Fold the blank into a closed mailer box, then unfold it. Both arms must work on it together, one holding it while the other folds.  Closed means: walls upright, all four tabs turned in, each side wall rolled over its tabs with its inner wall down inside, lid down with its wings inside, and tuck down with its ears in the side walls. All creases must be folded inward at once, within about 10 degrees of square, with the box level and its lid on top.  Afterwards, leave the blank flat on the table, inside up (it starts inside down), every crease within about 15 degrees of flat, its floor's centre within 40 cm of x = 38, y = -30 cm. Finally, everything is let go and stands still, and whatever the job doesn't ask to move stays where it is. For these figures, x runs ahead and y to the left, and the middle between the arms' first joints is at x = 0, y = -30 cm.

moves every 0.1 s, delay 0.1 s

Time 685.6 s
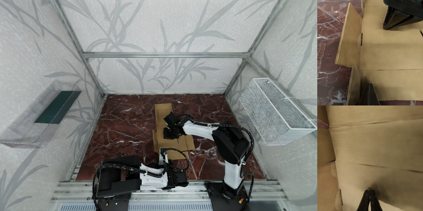C550 R512697341464592514593535507000 L504694306491560579600504508000

R522535482492501489500 L478501500503493499500
R521535482492501489500 L475502500502493501500
R521535482492502489500 L477502500502492500500
R521535482492502489500 L477502500502492501500
R521535482492502489500 L474504500501493502500
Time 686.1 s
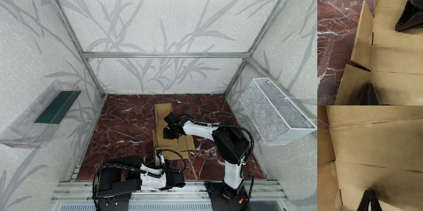C550 R512697341464592514593535507000 L499695306487559580599499516000

R521535482492501489500 L477506500501495504500
R521535482492501489500 L481508500501496504500
R522535482492501489500 L489507499500497502500
R521535482492502489500 L490509498498497502500
R521535482492502489500 L493504497499499499514
